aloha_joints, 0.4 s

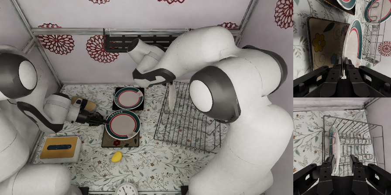R joints 17 11 9 -118 -39 116 15, 543 -175 227, 14 -53 -83, -26 -83 49, 32. L joints 2 13 4 -150 -75 118 26, 369 170 88, 0 -85 -52, 0 -52 85, 5. Camera -130 -54 903, 64 0 -77, -1 -100 0
[0.034, 0.232, 0.071, -2.619, -1.309, 2.057, 0.458, 0.05, 0.292, 0.199, 0.156, -2.058, -0.686, 2.018, 0.268, 0.38]

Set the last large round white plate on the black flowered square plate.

[0.028, 0.219, 0.075, -2.642, -1.296, 2.091, 0.464, 0.00, 0.326, 0.269, 0.156, -2.001, -0.746, 1.939, 0.341, 0.38]
